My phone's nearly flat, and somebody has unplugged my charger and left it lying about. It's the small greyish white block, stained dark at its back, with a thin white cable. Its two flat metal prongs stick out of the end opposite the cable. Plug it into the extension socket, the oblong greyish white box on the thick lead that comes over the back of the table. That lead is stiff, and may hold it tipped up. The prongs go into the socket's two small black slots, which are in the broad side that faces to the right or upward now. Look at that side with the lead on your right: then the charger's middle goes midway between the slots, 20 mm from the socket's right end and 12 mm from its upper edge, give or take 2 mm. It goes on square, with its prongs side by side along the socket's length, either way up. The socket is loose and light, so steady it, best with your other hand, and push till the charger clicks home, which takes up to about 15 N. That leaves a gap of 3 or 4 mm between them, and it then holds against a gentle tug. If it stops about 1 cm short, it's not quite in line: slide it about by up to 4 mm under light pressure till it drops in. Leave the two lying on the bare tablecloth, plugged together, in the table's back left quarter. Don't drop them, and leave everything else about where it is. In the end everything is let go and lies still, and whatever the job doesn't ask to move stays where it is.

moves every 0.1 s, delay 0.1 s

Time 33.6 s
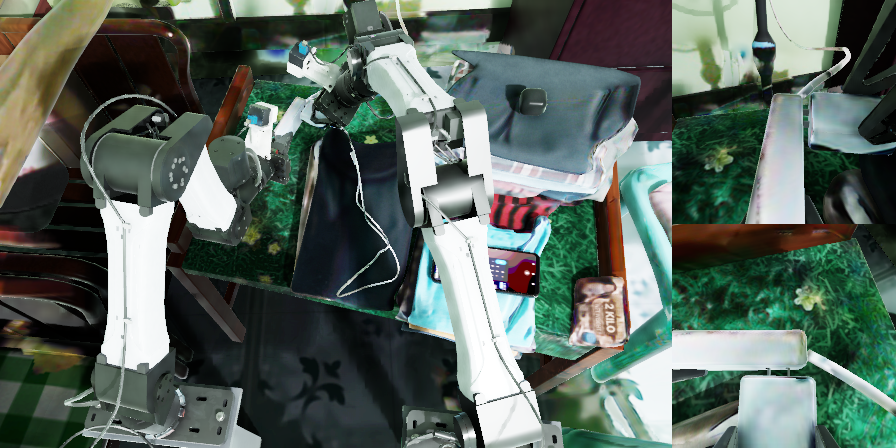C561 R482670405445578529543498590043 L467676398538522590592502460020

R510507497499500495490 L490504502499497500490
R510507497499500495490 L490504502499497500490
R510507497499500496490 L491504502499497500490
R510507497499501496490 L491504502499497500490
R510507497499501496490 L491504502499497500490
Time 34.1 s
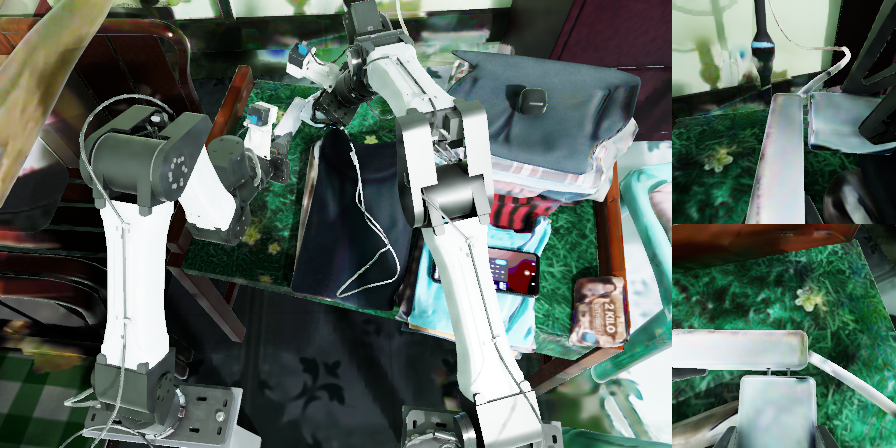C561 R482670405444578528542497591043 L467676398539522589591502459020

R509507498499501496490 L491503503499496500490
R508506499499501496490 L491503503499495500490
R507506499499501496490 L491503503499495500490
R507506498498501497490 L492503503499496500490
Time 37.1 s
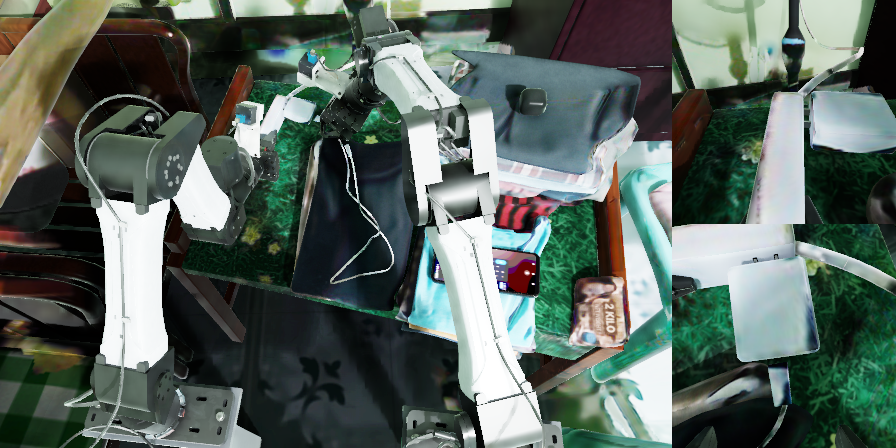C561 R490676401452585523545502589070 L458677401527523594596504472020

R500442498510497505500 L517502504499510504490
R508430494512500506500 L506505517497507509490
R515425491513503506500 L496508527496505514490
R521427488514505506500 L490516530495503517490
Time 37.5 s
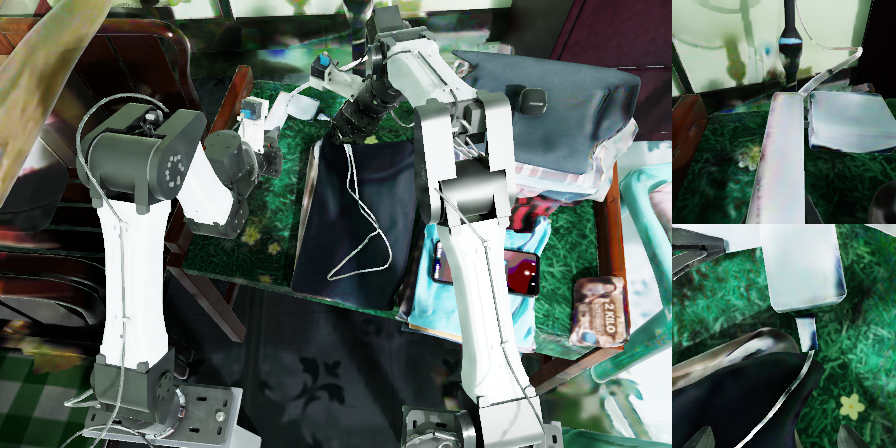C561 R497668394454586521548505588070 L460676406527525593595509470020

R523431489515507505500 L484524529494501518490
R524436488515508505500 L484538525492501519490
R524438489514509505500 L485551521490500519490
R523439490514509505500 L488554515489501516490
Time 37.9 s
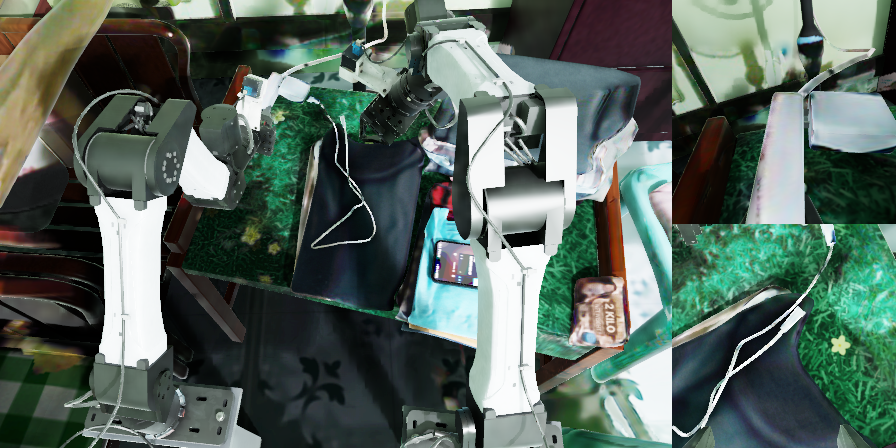C561 R510656384457586526557503582070 L453678417519528594594524474020

R523440491514509505500 L491549510490501514490
R513450497513506504500 L497539503492503509490
R503459502512503504500 L502529500495504505490
R493469507511500504500 L505523498497505503490
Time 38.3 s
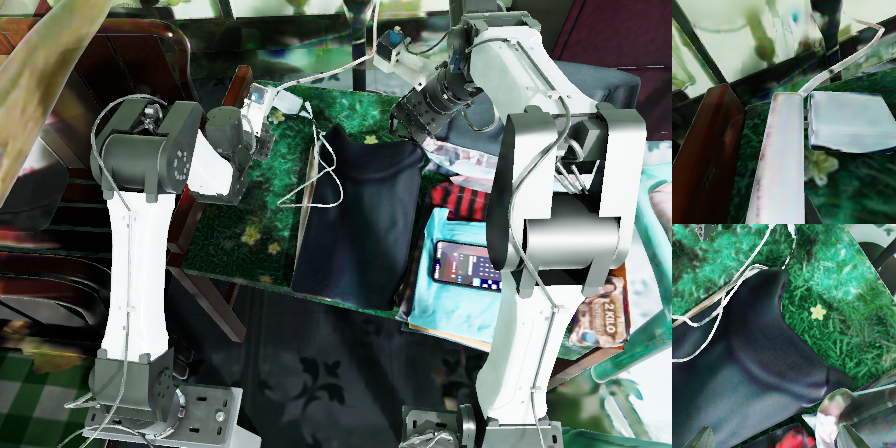C561 R521646380460585535566500576070 L449689420513536593591532475020

R488476507510498504500 L506520498497505501490
R487476509510498504500 L507516497498506501490
R486473510511498504500 L507516496497506501490
R486472511511498504500 L507516495497506501490
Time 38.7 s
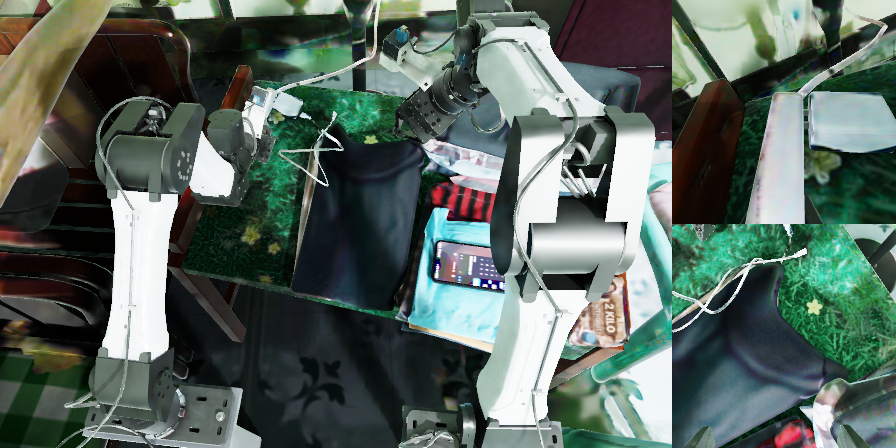C561 R522647379460585534566501575070 L449690421512535593591532476020

R486472511511497504500 L507516495496506501490
R487474511511497504500 L507516495496506501490
R488479510509497504500 L507516495496506501490
R491487508507498503500 L506516495496505501490
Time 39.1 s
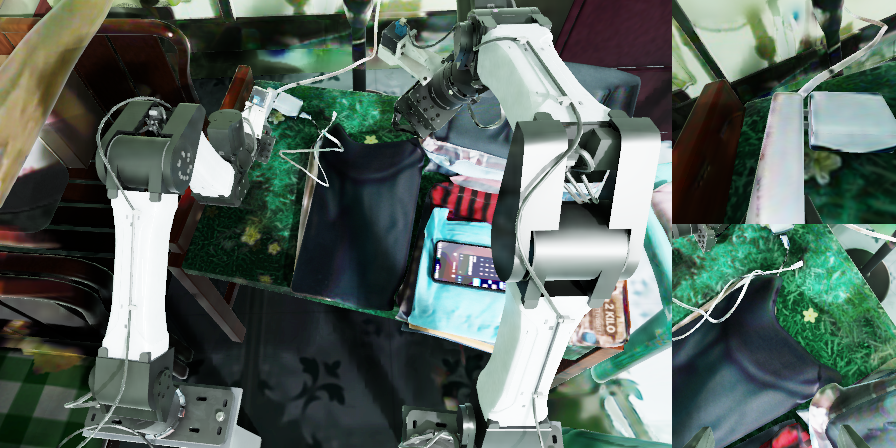C561 R520643380459583538565498576070 L449690421513534593591532475020

R495494506504499502500 L506515495496504501490
R498497504 L506513494496503502490
L505512494496503502490
L503512494496502502490
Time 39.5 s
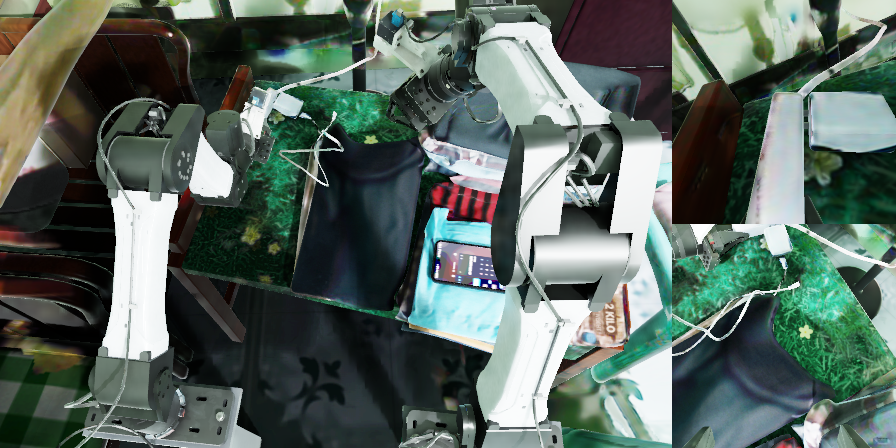C561 R518640381457580541565496576070 L449691421514534593591533474020

L503512494496502501490
L503512494496502501490
L503512494496502501490
L503511494496502501490
L503510494496502501490
L503510495496502501490
L503510495496502501490
L502509495496501500490
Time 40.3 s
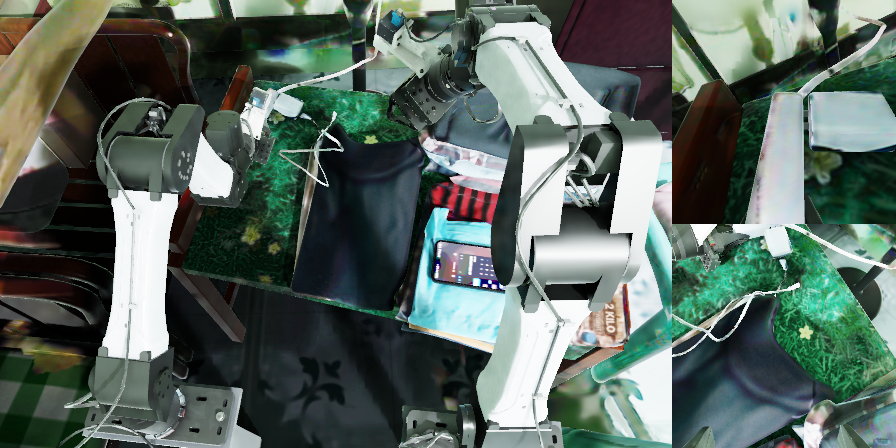C561 R518640381457580541564496576070 L449691421515534593591533474020

L502509495496501500490
L502508496497501500490
L502507496
L501506496
L501506496
L501506497
L501505498
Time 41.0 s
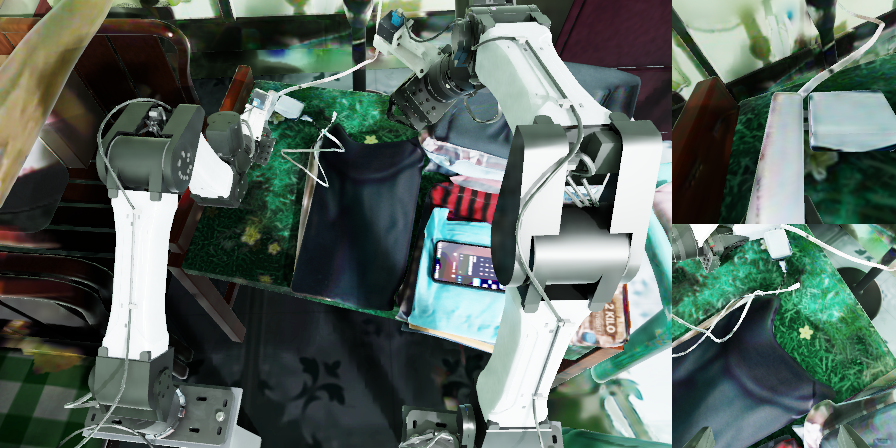C561 R518640382457580541564495576070 L450692421515535592590533473020

L501505498
L501504498
L501505499498499495490
L501505500497499489490
L502505500497498484490
L502503502498497481490
L502500504499497484490
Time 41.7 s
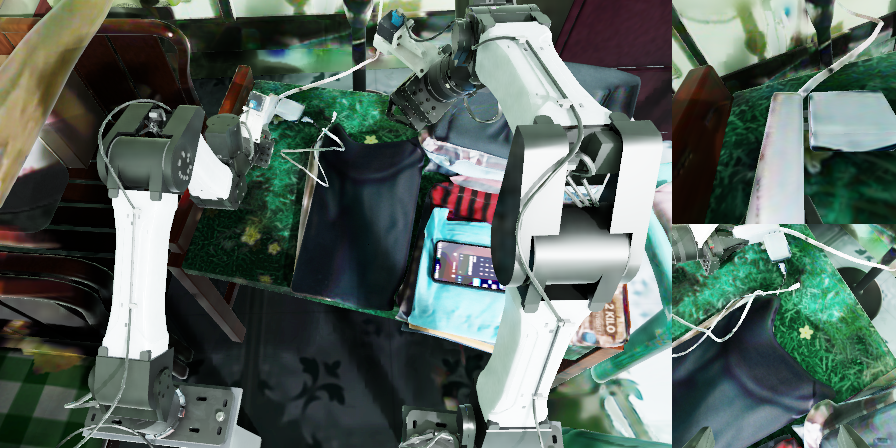C561 R518640381457580541564496576070 L450694420518536592593525472020

L502498505500498486490
L501498505500497488490
L501498505499497488490
L500497505500497490490
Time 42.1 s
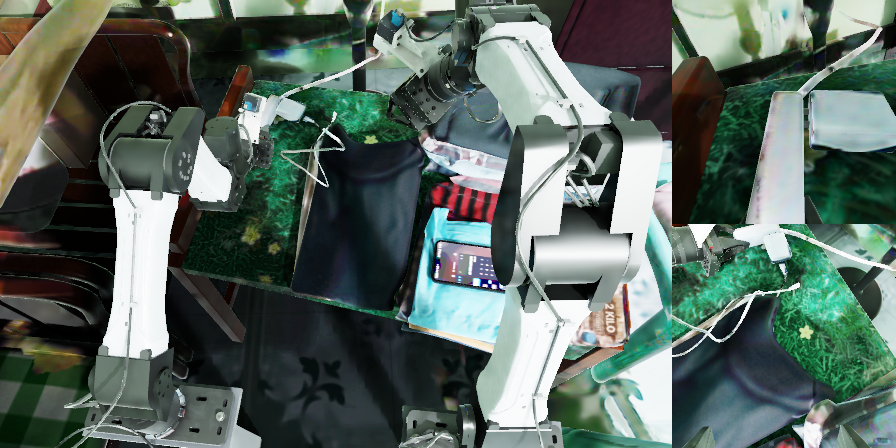C561 R518640381457580541564496576070 L450695420521535591595516472020

L500496505500497491490
L499495506500497492490
L499495506500497493490
L499495506500497493490
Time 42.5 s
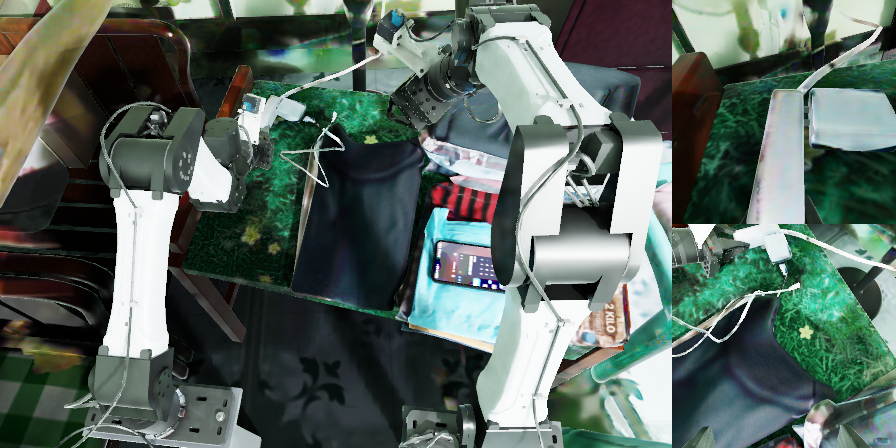C561 R518640381457580541564496576070 L450695420521535591595515472020

L499495506500497493490
L499495506501497493490
L498495505501497494490
L497495505501496494490
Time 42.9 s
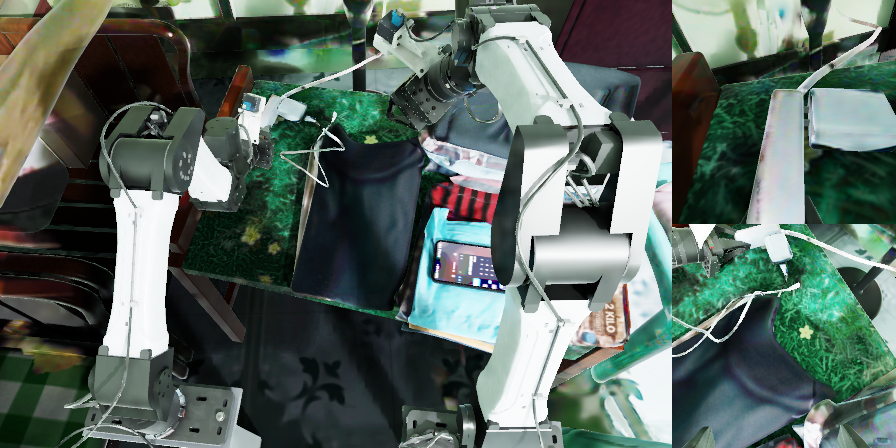C561 R518640381457580541565496576070 L451695420522535591595514471020

L497495505501496495490
L497495505501496495490
L497495505501496495490
L497495505501496495490
L497495505501496495490
L497495505501496495490
L497495505501496495490
L497495505501496495514
L497495505501496495512
L497495505501496495511
L495489507503496496500
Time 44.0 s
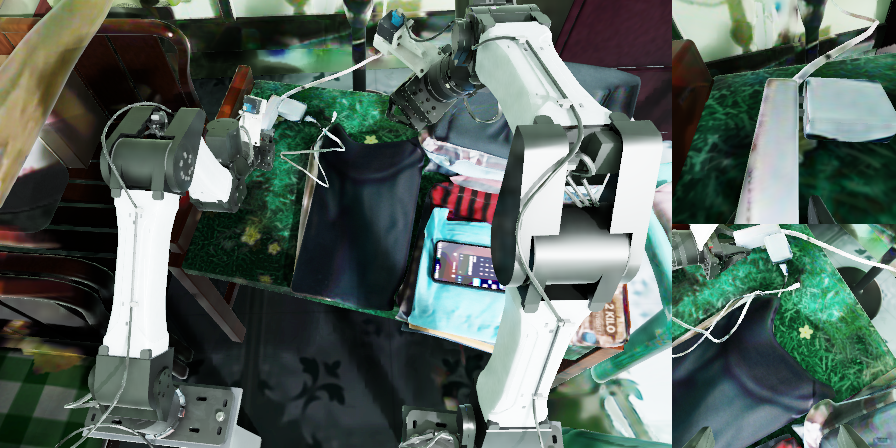C561 R518640381457580541565496576070 L452697419524538589595510471030

L495489507504496498500
L495489507504496499500
L494486505504497500516
L494484503504497500516
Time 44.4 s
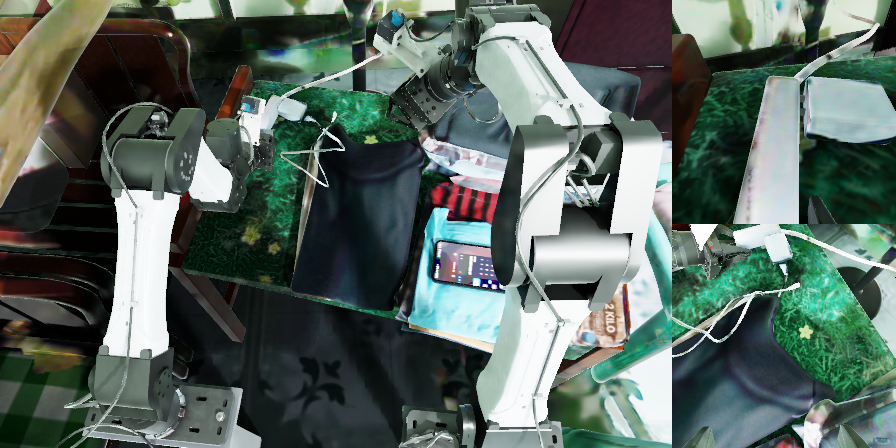C561 R518640381457580541565496576070 L452697419524538589596507471038

L493474494504497500510
L492465486504498501500
L489449479501498502500
L487433481499498503500
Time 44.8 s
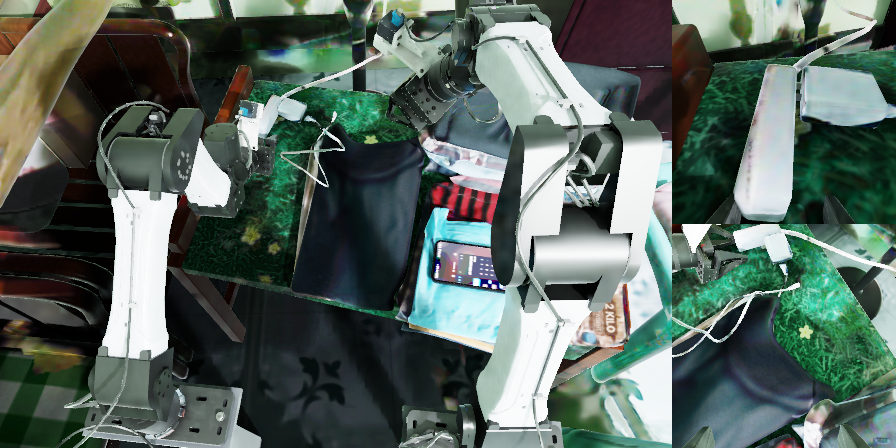C561 R518640381457580541565496576070 L451698414524541588596505472047

L484413485498497505500
L483398490499497506500
L482405493500497506500
L481425492498497505500
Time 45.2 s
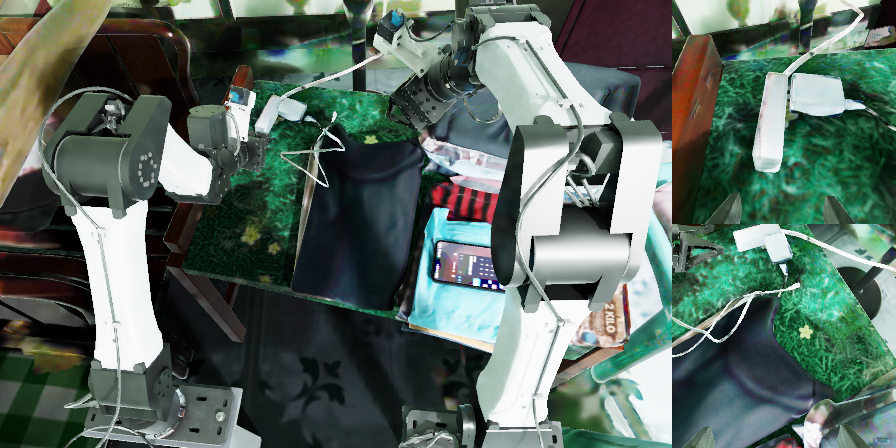C561 R518640381457580541565496576070 L450676405523551583595505471047

L482458493498497504500
L485478496499497504500
L488479502503497503500
L490471508508498503500
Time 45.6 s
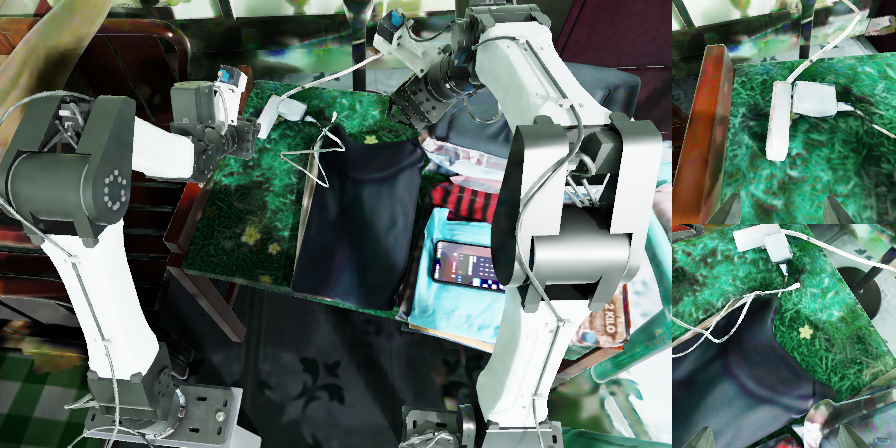C561 R518640381457580541565496576070 L448674401521560577596504471047

L490466511511498502500
L490464513512498502500
L491464513512498501500
L494468512511498501500
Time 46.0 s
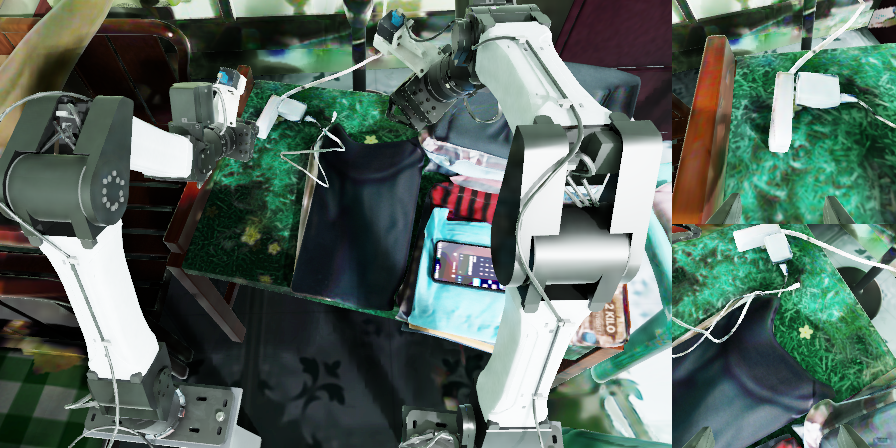C561 R518640381457580541565496576070 L446671402519559579596506472047

L497479508508499500500
L500492503503500500500
hold
L500504499
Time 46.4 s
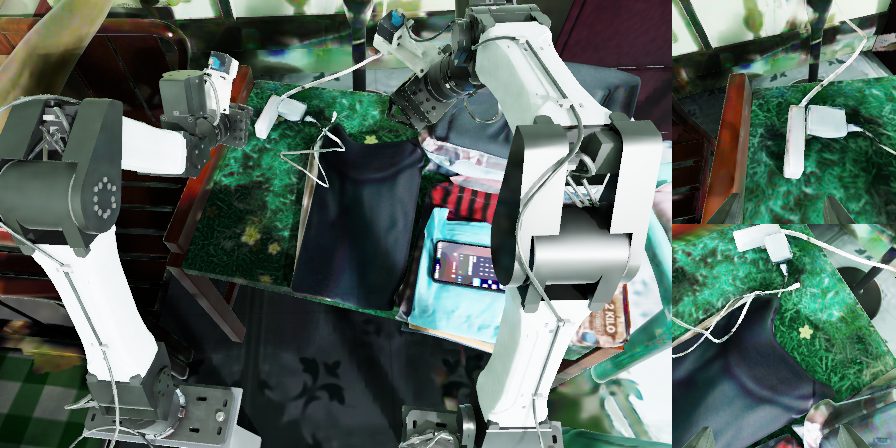C561 R518640381457580541565496576070 L446664404519553583596509473047

L500504499
L500504499
L500503499
L500503499
L500503499
L500503499
L500503499
L500503499
L500503499
L500502500
hold
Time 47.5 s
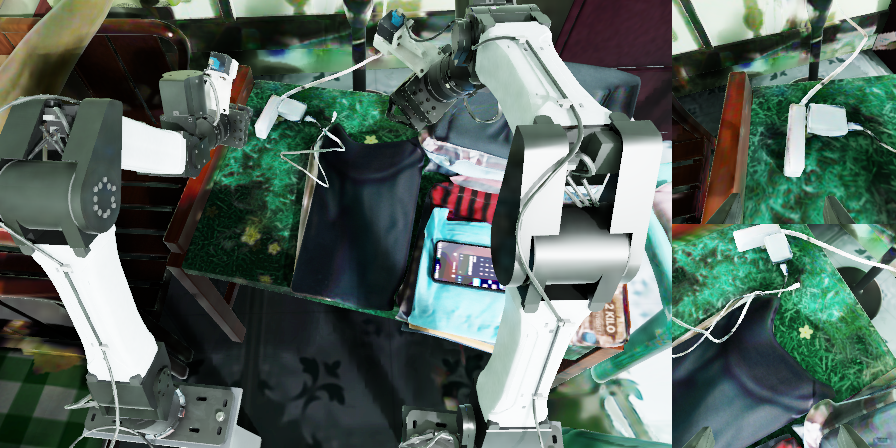C561 R518640381457580541565496576070 L445665404518553583596508473047

hold
hold
hold
hold
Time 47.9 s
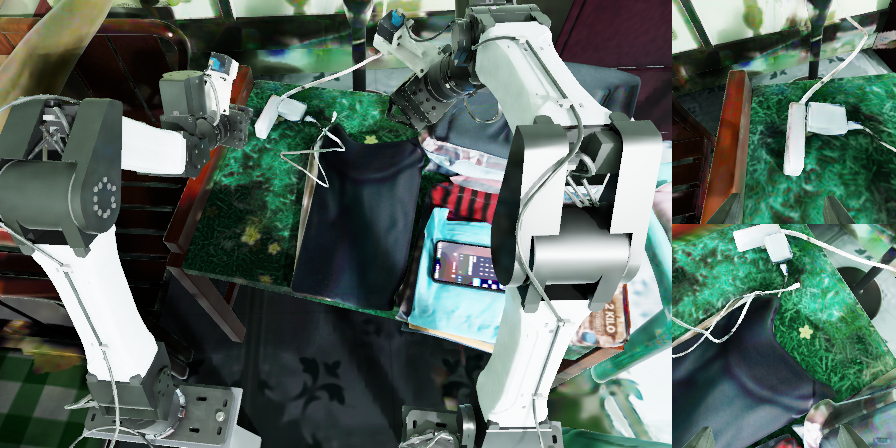C561 R518640381457580541565496576070 L445665404518554582596508473047

hold
hold
hold
hold
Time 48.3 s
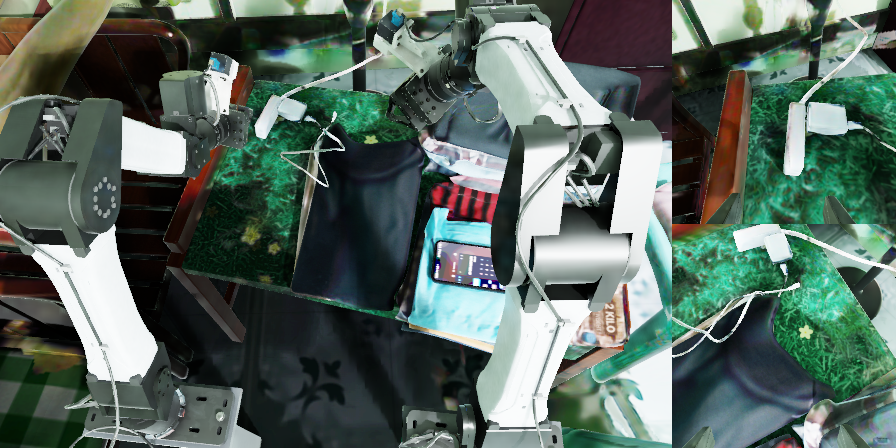C561 R518640381457580541565496576070 L445665404518554582596508473047

hold
hold
hold
hold
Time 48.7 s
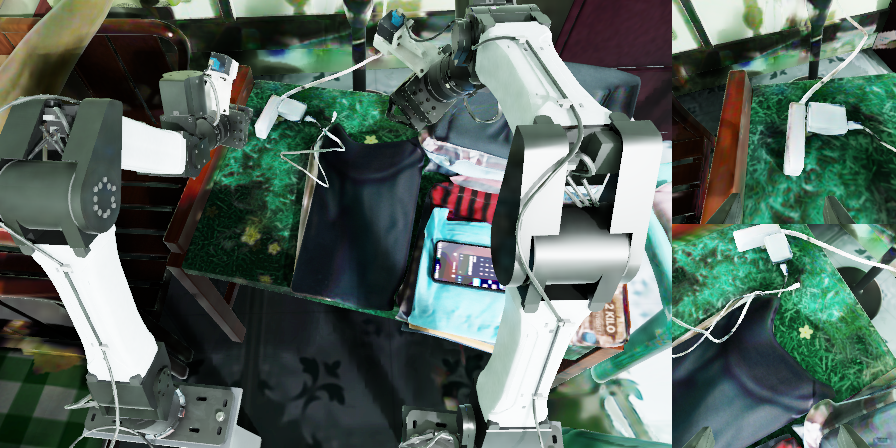C561 R518640381457580541565496576070 L445665404518553582596508473047

hold
hold
hold
hold
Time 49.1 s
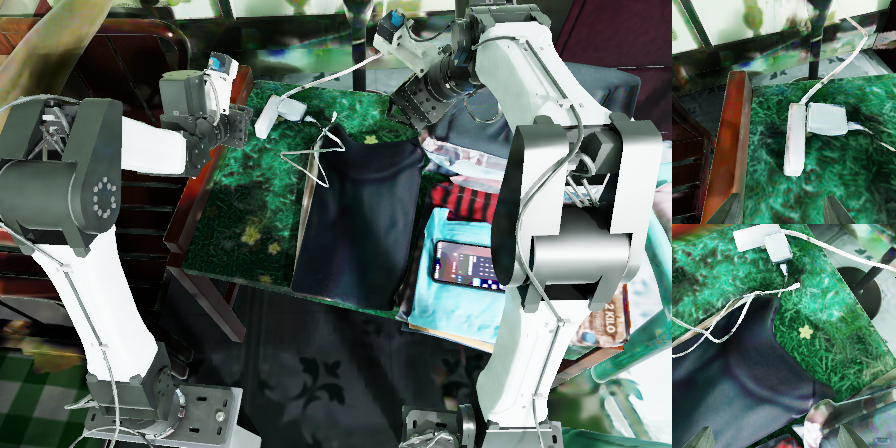C561 R518640381457580541565496576070 L445665404518553583596508473047

done
